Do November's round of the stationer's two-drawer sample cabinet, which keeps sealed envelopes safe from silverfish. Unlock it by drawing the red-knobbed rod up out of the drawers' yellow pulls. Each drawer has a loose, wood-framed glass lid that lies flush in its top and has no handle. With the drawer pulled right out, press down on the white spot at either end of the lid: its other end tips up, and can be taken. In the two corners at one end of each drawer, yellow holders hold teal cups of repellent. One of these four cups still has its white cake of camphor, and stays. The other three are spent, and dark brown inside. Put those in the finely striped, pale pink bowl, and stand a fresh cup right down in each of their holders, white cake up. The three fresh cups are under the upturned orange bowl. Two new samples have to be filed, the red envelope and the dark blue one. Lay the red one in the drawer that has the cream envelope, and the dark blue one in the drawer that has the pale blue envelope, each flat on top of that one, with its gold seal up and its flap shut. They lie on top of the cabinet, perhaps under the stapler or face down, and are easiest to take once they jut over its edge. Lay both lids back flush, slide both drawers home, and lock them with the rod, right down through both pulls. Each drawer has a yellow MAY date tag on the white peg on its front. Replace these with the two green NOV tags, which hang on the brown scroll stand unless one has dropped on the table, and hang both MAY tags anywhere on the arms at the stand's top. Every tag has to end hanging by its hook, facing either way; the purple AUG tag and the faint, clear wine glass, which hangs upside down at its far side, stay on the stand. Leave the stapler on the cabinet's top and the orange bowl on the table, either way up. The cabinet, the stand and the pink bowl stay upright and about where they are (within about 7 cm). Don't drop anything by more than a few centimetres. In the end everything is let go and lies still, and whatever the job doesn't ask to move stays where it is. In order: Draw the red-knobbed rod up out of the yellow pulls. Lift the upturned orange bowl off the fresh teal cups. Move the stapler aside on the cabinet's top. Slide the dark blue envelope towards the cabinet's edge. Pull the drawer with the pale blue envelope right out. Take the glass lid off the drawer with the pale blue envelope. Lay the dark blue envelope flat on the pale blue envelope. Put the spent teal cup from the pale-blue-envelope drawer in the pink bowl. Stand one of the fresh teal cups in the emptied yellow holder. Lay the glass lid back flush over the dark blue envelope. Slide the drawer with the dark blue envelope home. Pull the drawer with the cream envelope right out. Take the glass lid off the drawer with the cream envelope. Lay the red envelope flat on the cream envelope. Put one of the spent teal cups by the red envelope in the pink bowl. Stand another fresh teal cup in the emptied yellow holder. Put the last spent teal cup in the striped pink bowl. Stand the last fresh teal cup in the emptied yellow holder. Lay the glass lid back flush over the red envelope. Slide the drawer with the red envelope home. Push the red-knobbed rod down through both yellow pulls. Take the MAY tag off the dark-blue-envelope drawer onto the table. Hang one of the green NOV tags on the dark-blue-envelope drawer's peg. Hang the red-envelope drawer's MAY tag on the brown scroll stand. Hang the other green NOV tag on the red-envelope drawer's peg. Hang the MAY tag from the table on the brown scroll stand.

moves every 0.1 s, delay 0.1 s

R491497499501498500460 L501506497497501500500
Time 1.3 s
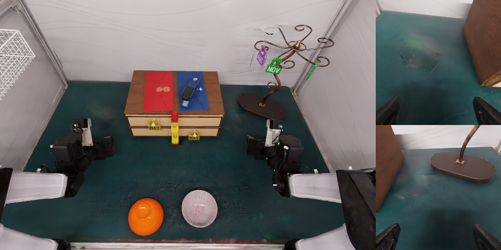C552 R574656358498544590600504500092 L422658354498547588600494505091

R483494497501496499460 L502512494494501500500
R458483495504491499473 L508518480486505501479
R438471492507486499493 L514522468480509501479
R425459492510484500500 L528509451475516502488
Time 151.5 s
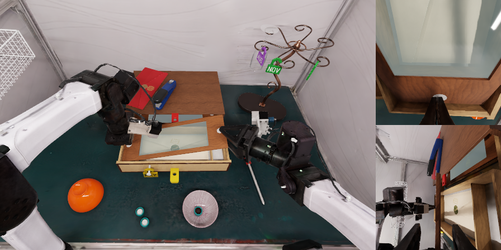C552 R527622337421523558528596501039 L457639337503600506502506400000

R495499510501503501500 L497511490494500503500
R497499507 L497511490494500503500
R499499506500502501460 L497511490494500503500
R499500505500502501460 L497511490494500503500
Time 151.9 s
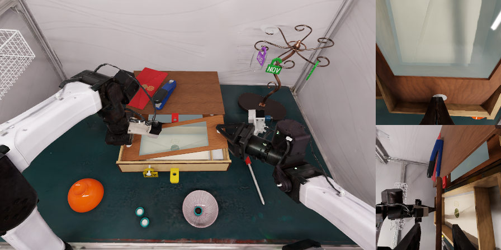C552 R526621338422522559528596501028 L457639337503600506502506400000

R499501504500501501483 L497511490494500503500
R499501504500501501495 L497511490494500503500
R499502504501501501495 L497511491494500503500
R499501503501501500494 L496511490494500503500
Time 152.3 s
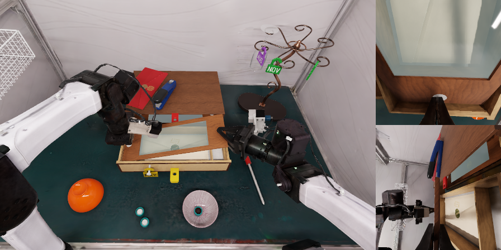C552 R526621339422522559527596501006 L457639337503600506502506400000

R499501503 L497511489494500503500
R499501502 L497511489494500503500
R499501502 L496511489494500503500
R499501502 L496511489493499503500
R499501502 L496511489493499503500
R499501502 L496511489493500503500
R499501502 L496511489493500503500
R499501502 L496511488493500503500
L497511488493500503500
R499501502 L497511488493500503500
L496511488493500503500
L496511489493500503500
L496511488493500503500
L496503487492500503500
L495494486490500504500
R499497499499501500494 L497483492492500503500
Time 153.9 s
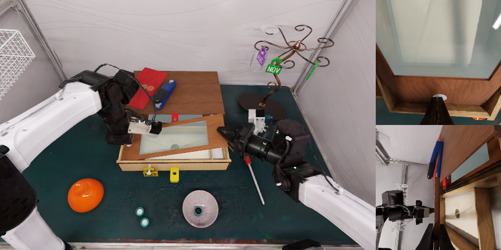C552 R526621339422521559527596501006 L457639337502600505502505400000

R500494497498501499494 L499471499495500502500
R498482493499499501494 L499448508509496495532
R497472489500497503494 L499430514521492490532
R509471484499497508494 L494441509524478485520
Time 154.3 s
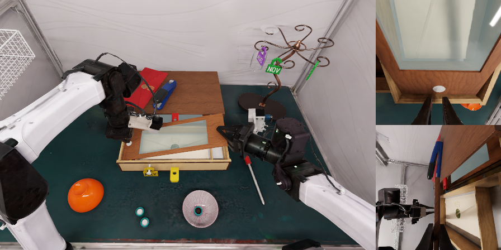C552 R526620339423523559528596499006 L457633338501600503503503400022

R520473479497497512494 L490452506524466481500
R540473476495503515494 L490470507521458477500
R555475475494510516494 L492483511518455474500
R563469476497518512494 L496487520518454470500
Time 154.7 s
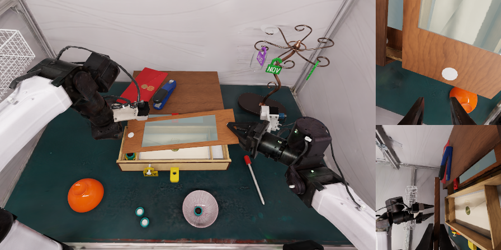C552 R537610335425513565517599499006 L451625336511597522540516410032

R564463477500522508494 L497484524520454468500
R569482482500526505494 L497479529521454465500
R575501487499529504494 L498475531522455464500
R578526490497531504494 L497473535522457461500
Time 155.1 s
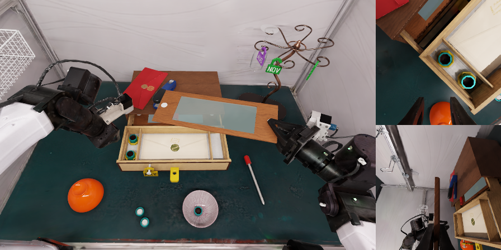C552 R562599330449504586512599502006 L447629338520590539579508440032

R576544491495531504494 L497472537522458460500
R562548490495527505494 L497470540521460458500
R550540491498524503494 L497466542522462457500
R531525492502517501494 L497464544522464454500
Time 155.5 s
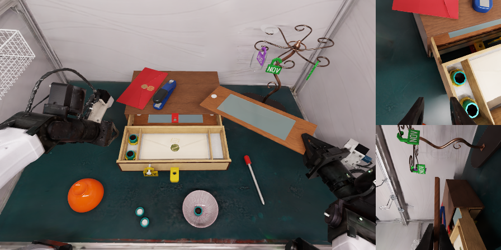C552 R586615328482511598506599490006 L444632344527578556596482479032

R519514494503512500494 L496462544523466453500
R510503496504507500494 L496459545524469451500
R506496497504504499494 L496456546524471450500
R504495498504503499494 L496455548525474449500
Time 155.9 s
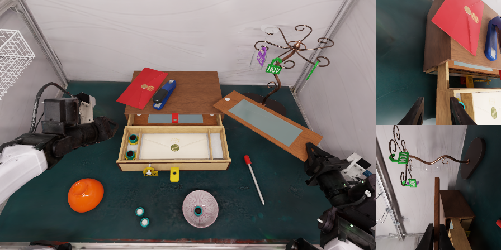C552 R589620327490511599505599489006 L442635351532563571586449507032

R503496498503502500494 L496458549524476448500
R502497497503501500494 L497466546522480448500
R501498497 L497468544521483449500
R501498498 L498470541520487455500
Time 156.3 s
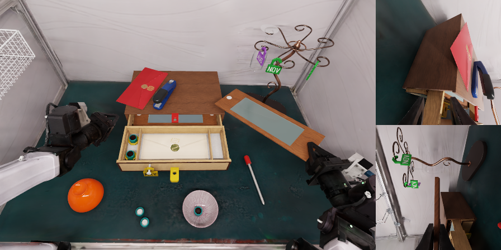C552 R590619326492509599506599491006 L440641363534541585544413524032

R500498499 L498470537519489460500
R499499499 L499466529518493470500
L499465522517495478500
L499461515516497487500
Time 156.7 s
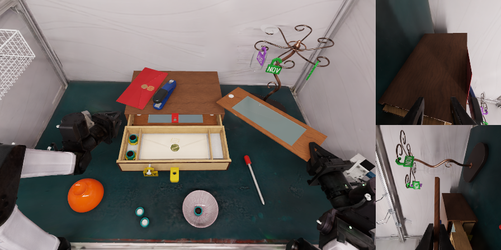C552 R591619326492508599506600493006 L441645371535529589514404526032

L499462511515499493500
L498465509513499496500
L499469508512500498500
L498472507511500499500
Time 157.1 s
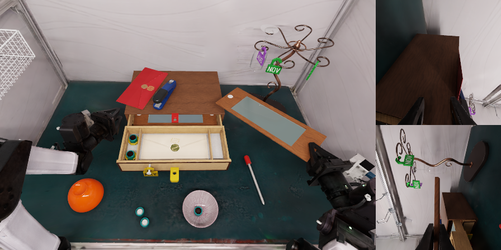C552 R590619326491508599506600493006 L441642372535522591506402521032

L498473507510500500500
L498476506509500500500
L499480506507500500500
L500483505506500500500
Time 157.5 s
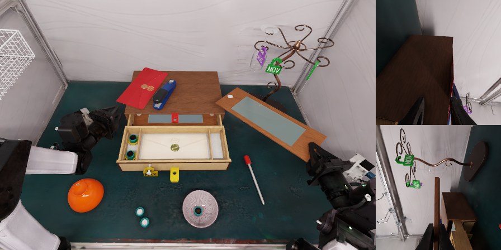C552 R590619326491508599506600493006 L440639373535517592505401516032

L500488503504500500500
L500493501
L500497500
L500498500
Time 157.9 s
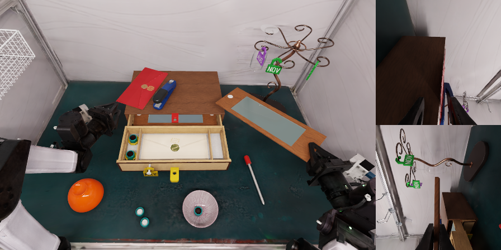C552 R590619326491508599506600493006 L440636374535513593505401512032

hold
hold
hold
hold
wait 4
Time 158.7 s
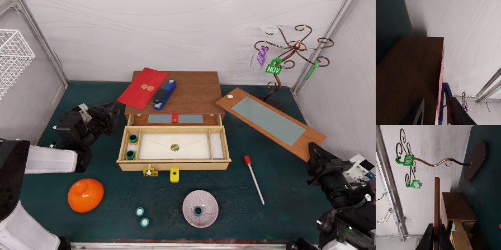C552 R590619326491508599506600493006 L440635374535513593505401512032

L503502509
L506503518
L509504526
L511513527497500501500
L512519521494500501500
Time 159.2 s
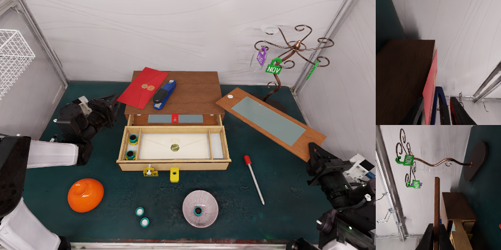C552 R590619326491508599506600493006 L441631381536509593505400507032

L511520517494500501500
L507519510495499501500
L504520505495499501500
L503521501495499501492
